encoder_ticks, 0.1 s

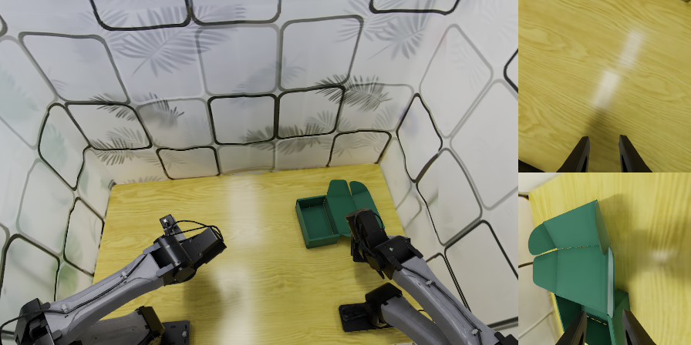R joints 21 43 32 -50 21 113, 197 -293 113, 55 -17 -82, -82 7 -56, 34. L joints -56 64 52 -70 -30 -78, 179 204 151, 49 20 -85, 40 -92 2, 30. Camera -138 15 976, 56 -4 -83, -9 -100 -2
2285,2534,2412,1481,2291,3333,34,1406,2775,2638,1255,1702,1163,30

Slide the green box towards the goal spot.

2319,2488,2480,1340,2288,3359,35,1406,2775,2638,1255,1702,1163,30
